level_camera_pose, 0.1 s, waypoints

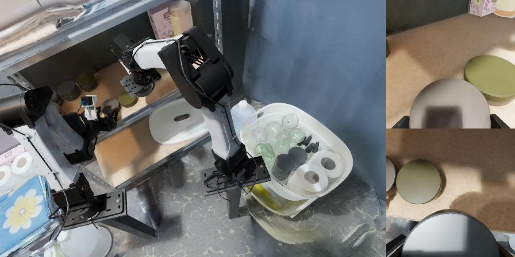R -273 591 572, -32 86 39, 78 0 63, 78. L -440 674 542, 17 29 94, 98 0 -18, 76. Camera 1046, -12 84 53, 99 14 0
R432648393468586539578500563078 L390669385517529594598500482076

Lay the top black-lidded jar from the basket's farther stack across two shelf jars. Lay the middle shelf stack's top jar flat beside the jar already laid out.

R432648393468586539578500563036 L390669385516530594599499483036
